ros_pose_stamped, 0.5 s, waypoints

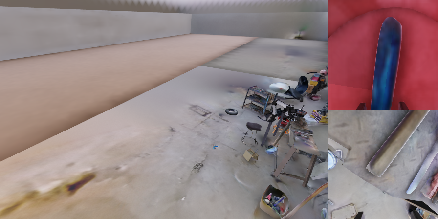R 314 -337 864, 52 -4 -85, 78 -39 49, 46. L 11 566 247, -6 29 -96, 98 20 0, 31. Camera 933 -3725 2513, -70 52 -49, 59 80 0
right_pose: {position: {x: 0.3136, y: -0.3369, z: 0.8640}, orientation: {x: 0.806, y: 0.528, z: 0.212, w: 0.166}}
right_gripper: {position: 0.0460}
left_pose: {position: {x: 0.0110, y: 0.5665, z: 0.2469}, orientation: {x: -0.624, y: -0.767, z: -0.092, w: 0.117}}
left_gripper: {position: 0.0310}

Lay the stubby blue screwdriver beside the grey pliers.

right_pose: {position: {x: 0.2306, y: -0.2431, z: 0.8263}, orientation: {x: 0.628, y: 0.690, z: 0.212, w: 0.290}}
right_gripper: {position: 0.0458}
left_pose: {position: {x: 0.0082, y: 0.5679, z: 0.2439}, orientation: {x: -0.623, y: -0.767, z: -0.088, w: 0.124}}
left_gripper: {position: 0.0302}
